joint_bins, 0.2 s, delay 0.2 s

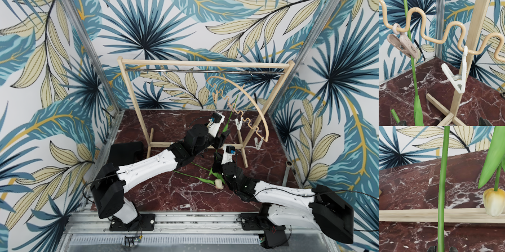R joints 54 67 23 23 37 30, 275 -95 166, 92 26 -30, 17 -94 -29, 11. L joints -55 90 71 10 -6 -5, 314 -102 329, 65 -75 -17, -74 -66 9, 57. Camera -106 59 879, 62 -2 -78, -1 -100 2

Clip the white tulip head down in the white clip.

125 125 131 127 139 138 14 128 128 128 128 128 128 159
